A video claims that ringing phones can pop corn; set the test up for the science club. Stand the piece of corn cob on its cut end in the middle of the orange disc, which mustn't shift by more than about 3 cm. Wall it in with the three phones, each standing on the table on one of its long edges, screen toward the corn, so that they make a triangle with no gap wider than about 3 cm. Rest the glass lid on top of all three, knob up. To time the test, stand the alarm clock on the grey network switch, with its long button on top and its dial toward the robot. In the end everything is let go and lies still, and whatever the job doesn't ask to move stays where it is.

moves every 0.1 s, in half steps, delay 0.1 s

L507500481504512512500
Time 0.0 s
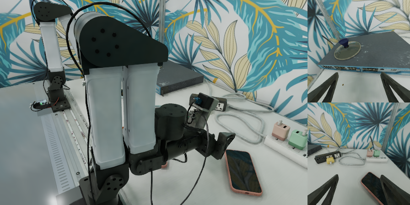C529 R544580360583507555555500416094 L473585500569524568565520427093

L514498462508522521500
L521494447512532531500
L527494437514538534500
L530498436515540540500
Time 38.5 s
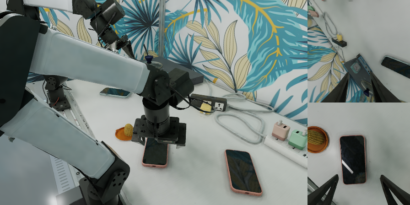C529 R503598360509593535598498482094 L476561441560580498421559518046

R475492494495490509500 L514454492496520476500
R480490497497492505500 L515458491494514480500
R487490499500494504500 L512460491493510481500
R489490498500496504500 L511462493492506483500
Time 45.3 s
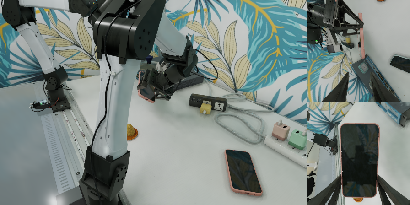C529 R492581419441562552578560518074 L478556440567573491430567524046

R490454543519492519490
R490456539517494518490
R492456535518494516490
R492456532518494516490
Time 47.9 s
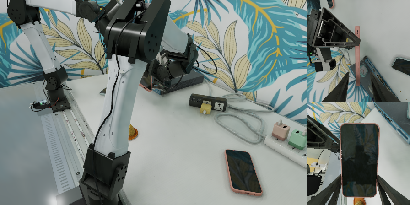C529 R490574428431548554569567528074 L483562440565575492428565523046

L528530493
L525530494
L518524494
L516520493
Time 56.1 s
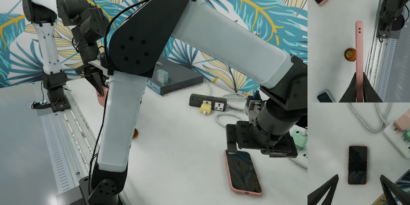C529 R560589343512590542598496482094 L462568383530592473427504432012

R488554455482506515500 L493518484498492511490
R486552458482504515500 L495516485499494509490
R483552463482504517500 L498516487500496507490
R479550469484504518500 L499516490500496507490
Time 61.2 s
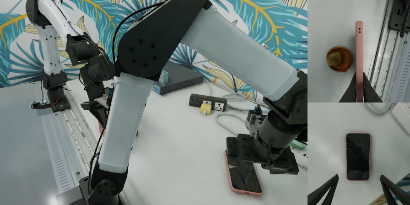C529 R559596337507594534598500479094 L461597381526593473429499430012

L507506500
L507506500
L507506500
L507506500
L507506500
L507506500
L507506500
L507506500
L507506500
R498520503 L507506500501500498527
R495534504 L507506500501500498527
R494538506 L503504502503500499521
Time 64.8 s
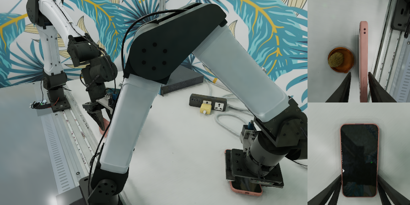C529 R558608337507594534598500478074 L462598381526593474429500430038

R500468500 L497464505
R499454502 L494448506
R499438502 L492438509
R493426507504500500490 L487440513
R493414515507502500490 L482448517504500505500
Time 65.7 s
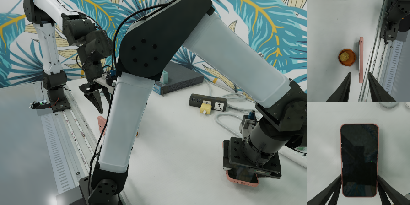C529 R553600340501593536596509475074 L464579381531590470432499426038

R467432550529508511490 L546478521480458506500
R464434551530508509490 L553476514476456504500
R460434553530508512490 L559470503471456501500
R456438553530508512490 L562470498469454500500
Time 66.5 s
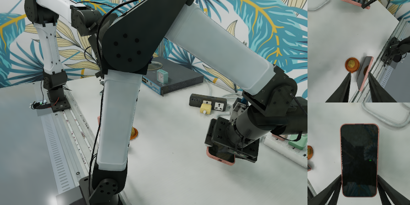C529 R543592351492585553592527471074 L479570385544583466468480408038

R453440553533510515490 L568490500470454503500
R453440553533510515490 L572488502471454501500
R456440553533510515490 L572488505471452501505
R456440553533510515490 L576486507472452499505
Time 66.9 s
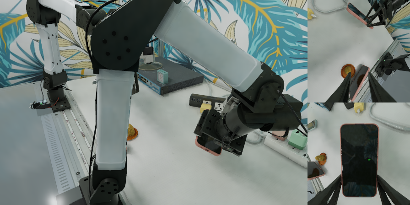C529 R536588358487577562587539469074 L488566385552578465491464407040

R456440553535510515490 L576486510472452499500
R459440552535510515490 L575488511474450500500
R460438553537510513490 L576488514474450500500
R466438554536510510490 L576488514474450500500
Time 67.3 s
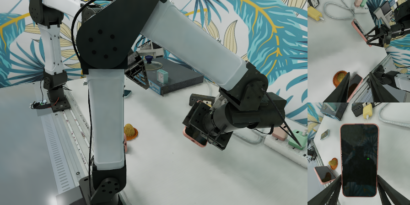C529 R528585364483569570580551469074 L497562385560573467511451413042

R479444541530508504490 L557498514481462500500
R483444539528508503490 L554500515484464499500
R488446535528508503490 L550502514486468501500
R482448536528506503490 L553502514486468501500
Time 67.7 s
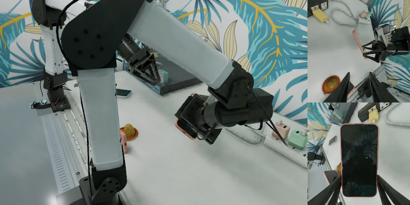C529 R524582369482562576575558470074 L503559386566569470525443422042

R489452529525504501490 L543506515490476501500
R493452526524502499490 L538510514493478500500
R494454525523502498490 L535512515494480501500
R491454525523502498490 L537510513494480501500
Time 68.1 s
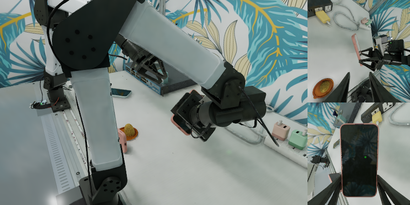C529 R522581371482558579572563470074 L507557386569567473532438428042

R490454524523502498490 L537512513494480501500
R491452525524502496490 L535512515494480501500
R493454524524502496490 L535516515494480501500
R496456521522500495490 L531518514496484502500
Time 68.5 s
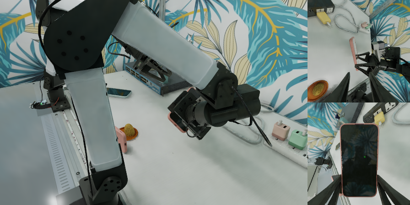C529 R520580373482555581569566471074 L510555386571566475537435434042

R501456517520498494490 L527520514501488503500
R503458514519498493490 L522520514502492501500
R502460513517498492490 L518522513503494502500
R504462512518498490490 L518524513503494502500
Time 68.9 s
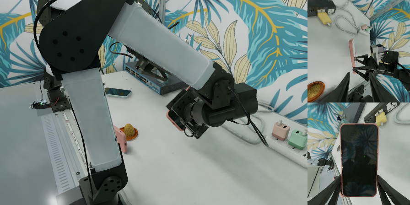C529 R519579374482554582568568471074 L511555386572565476539434436042

R503462511516496489490 L516524512503494502500
R501466510515496491490 L514520511503496502500
R502476508511498493490 L510512506
R504484505506498494490 L506502501
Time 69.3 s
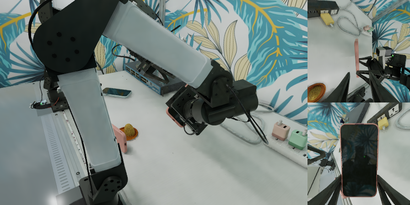C529 R519576375482550585569568475074 L513558388571567478541435436042

R503492502 L503496499
R504496500 L501496498
R504498500
R504498500
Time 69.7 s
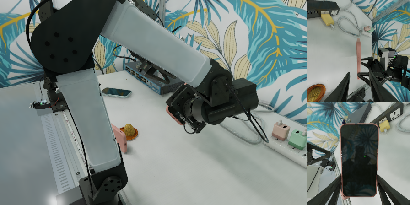C529 R519575375483548586571567477074 L513558388571567478541435436042

R504498500
hold
hold
hold
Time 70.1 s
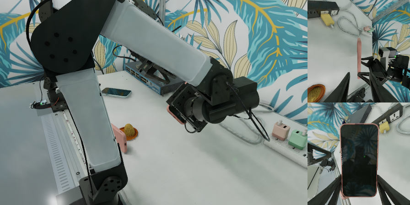C529 R520574375483548586571566477074 L513558388572566478541435436042

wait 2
L520518494
L537532490502500501500
L548542487
L537540493
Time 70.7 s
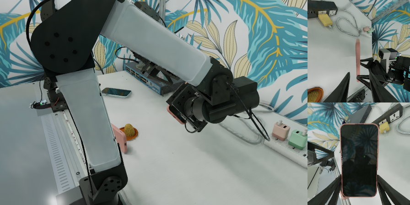C529 R520574375483548586571566477074 L518561387572567479541435436042

L529530495
L526516492
L525510490
L521516489
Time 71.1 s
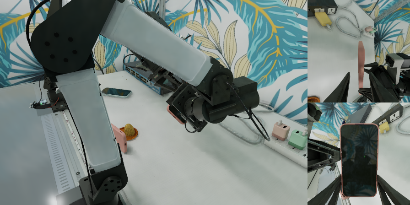C529 R520574375483548586571566477074 L522565386572567480542436436042

L511516493
L511514493
L511512493
L514514492
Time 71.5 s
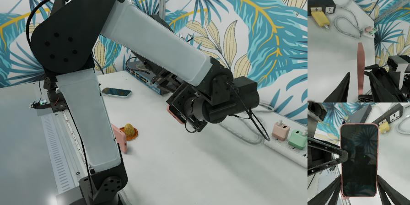C529 R520574375483548586571566477074 L524567386572567480542436435042

L514518492
L511518493
L509512494499500502460
L503508495499500502460
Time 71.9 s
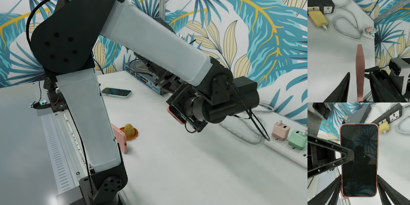C529 R520574375483548586571566477074 L526569385572567481542436435020

L501504494497500501480
L500506496499500502489
L500506496499500502489
L500506496499500502489
L500506496
L500504496
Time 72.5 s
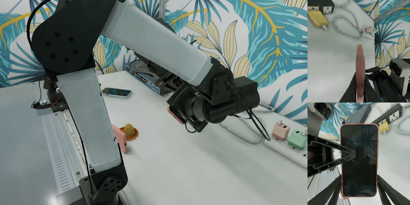C529 R520574375483548586571566477074 L526569385572567480542436436012

L499504497
L499504497
hold
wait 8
R497500501500500500520
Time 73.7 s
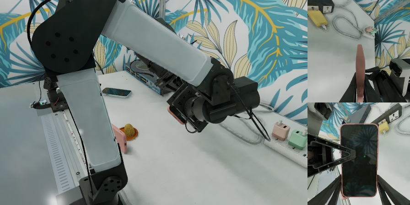C529 R520574375483548586571566477074 L526569385572567480542436436012

R497500501500500500520
R497500501500500500518
L499484502
L498478503
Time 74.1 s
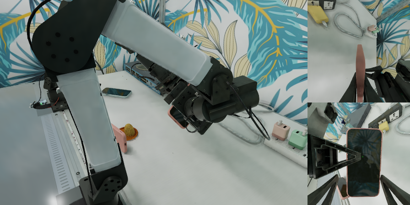C529 R520575376483549585572565476093 L527572385570568481544437436012

L498478503
R501492491 L498478503
R503486483 L498478503
R504482479 L498478503
R507478476 L498478503
R506480478 L472470511506508506490
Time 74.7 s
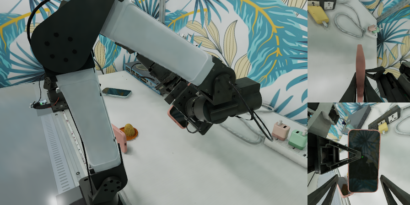C529 R521572373484548586573565477093 L526572385570569481544437436012

R505484477 L445460520513516517490
R502494482498498508500 L446460519510516518490
R501498484496498510494 L435460518511520523490
R501498484496498510494 L424468521514522530490
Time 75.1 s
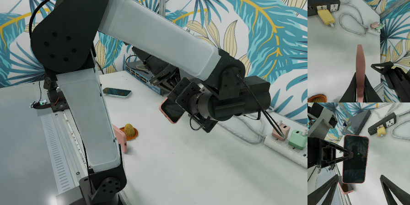C529 R522569371485548586574563478091 L520568388564575482544445429012

R499500486496500510500 L435484518513520529490
R502498485498500508494 L426492525515520533490
R503498483496500510494 L416496530517522537490
R504498486498500508500 L430498525513518532490
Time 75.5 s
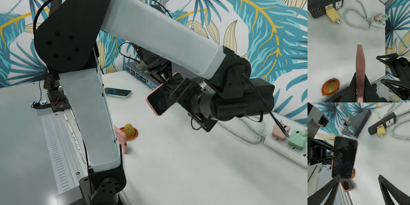C529 R522568369485548586574563478083 L510565391551584484544458421012

R504498486498500508493 L422498527515520533490
R501498484498500511493 L413500531516522536490
R501498487498500511500 L428500526512518531490
R502500489498500511490 L419504528514520534490
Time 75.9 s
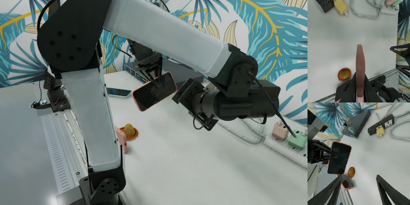C529 R523567367485548586574563478076 L502565394540591487542469414012

R499502494498500511490 L413508531516520538490
R499504494496500510494 L425508527513516532490
R500504496496502510489 L419514528514518534490
R500504496496502510490 L419516528514518534490
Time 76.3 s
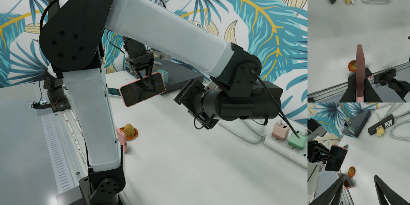C529 R523567367484548586574564478061 L492566398526596493537483409012

R500506496498502508495 L418518527514518534490
R500506496498500508500 L434516520511512528490
R499504497498500503490 L436520519511510528490
R499502497499500502490 L440520517509508527490
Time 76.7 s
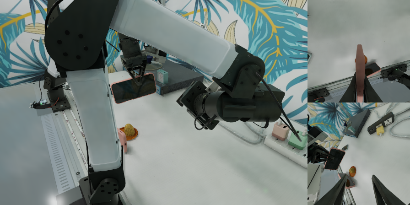C529 R523567366483548586571567477051 L486567401517598497532491406012

R498500499498500499494 L440522517509508527490
L442520514508508526490
L445516513506508525490
L447514510507506523490
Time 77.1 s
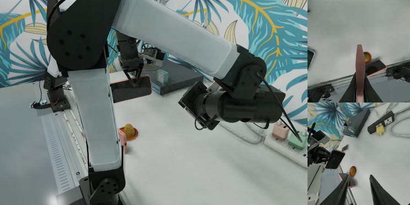C529 R523567366483548586571567477046 L483569403512599499529496405012

L447514510507506523490
L447514510507506523490
L450514509505506522490
L455512508505504519490
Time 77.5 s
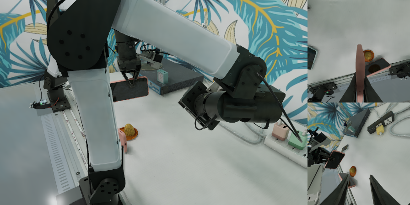C529 R523567366483548586571567477046 L480570404508600501527499404012

L459508505503502518490
L462506505503502518490
L463506503503502518490
L465506504502502515490
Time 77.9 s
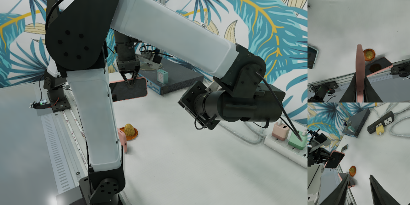C529 R523567366483548586571566477046 L479571404507600502526501403012

L470506503503500514490
L477506502501500510490
L485504502500500507490
L492504502
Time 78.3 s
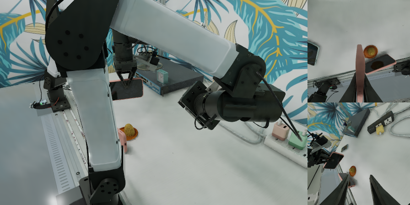C529 R523567366483548586571566477046 L476571405502600503525502403012

hold
hold
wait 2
L500524500
L499550497
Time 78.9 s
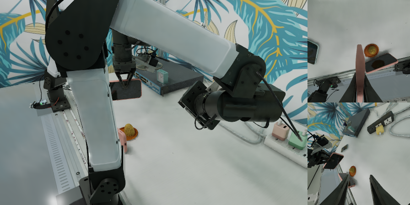C529 R523567366483548586571566477046 L474572405500600503525503403012

L504572493
L516578486499498494490
L524576480496498491490
L527566479495498490490
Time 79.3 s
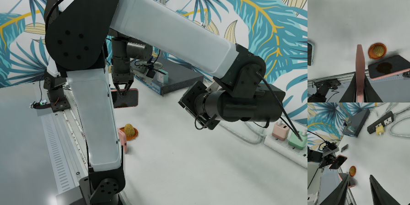C529 R523567366483548586571566477046 L472584406496600505524506403012

L527558479495498490490
L525550482496498491490
L522546483497498493490
L518542485
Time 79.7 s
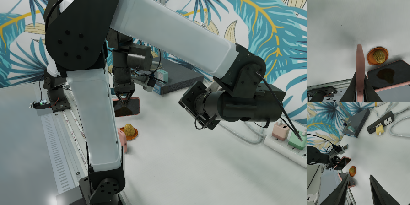C529 R523567366483548586571566477046 L473590405499600504525504403012

L515538488
L512538491
L510540492
L510542492
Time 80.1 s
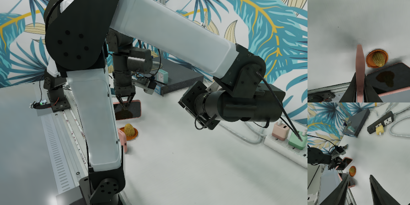C529 R523567366483548586571566477046 L474593404501600503525502403012

L508544491
L508544491
L507538493
L507534493
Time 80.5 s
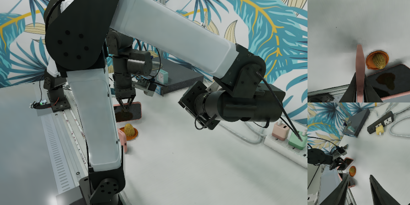C529 R523567366483548586571566477046 L474595404502600502525502403012

L506532494
L506532494
L506532494
L505526496
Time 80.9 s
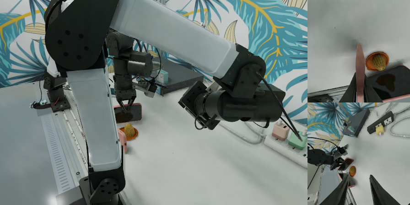C529 R523567366483548586571566477046 L475597403501600503525502403012

L504514498
L503506499
L503506499
L503506499
L501504498
L501504498
L501504498
L501504498
L501504498
L500504500
L500504500
L500504500500500500527
L500504500500500500527
